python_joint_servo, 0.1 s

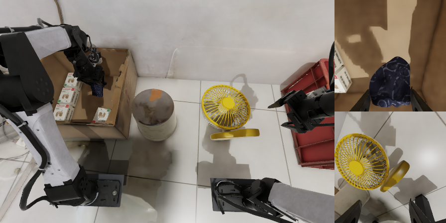R joints -30 84 59 -58 -12 25, 251 -360 265, 21 13 -97, -77 -58 -25, 67. L joints 10 132 101 -60 0 14, 427 338 166, -1 1 -100, -7 -100 -1, 53. Camera 49 -1 724, 41 2 -91, 3 -100 -1
right.servo_j([-0.520, 1.466, 1.023, -1.012, -0.209, 0.431])
right.gripper.move(0.067)
left.servo_j([0.169, 2.303, 1.756, -1.039, -0.006, 0.241])
left.gripper.move(0.053)

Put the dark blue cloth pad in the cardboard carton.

right.servo_j([-0.559, 1.521, 0.972, -0.957, -0.249, 0.502])
right.gripper.move(0.066)
left.servo_j([0.179, 2.347, 1.731, -0.960, 0.012, 0.226])
left.gripper.move(0.030)
